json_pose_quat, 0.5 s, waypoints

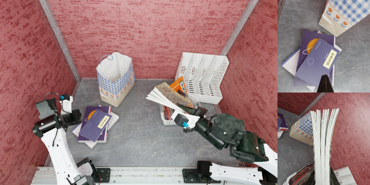R 174 -106 428, 80 57 -17, 45 -41 79, 18. L 236 362 254, 67 -17 -72, 7 -96 29, 0. Camera -132 62 885, 64 -1 -77, 0 -100 2
{"right": {"position": [0.174, -0.106, 0.428], "rotation": [0.102, 0.546, 0.534, 0.637], "gripper": 0.018}, "left": {"position": [0.236, 0.362, 0.254], "rotation": [0.122, 0.923, 0.086, 0.354], "gripper": 0.000}}

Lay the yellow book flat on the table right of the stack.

{"right": {"position": [0.127, -0.052, 0.394], "rotation": [0.202, 0.445, 0.610, 0.624], "gripper": 0.000}, "left": {"position": [0.239, 0.359, 0.259], "rotation": [0.136, 0.922, 0.084, 0.352]}}
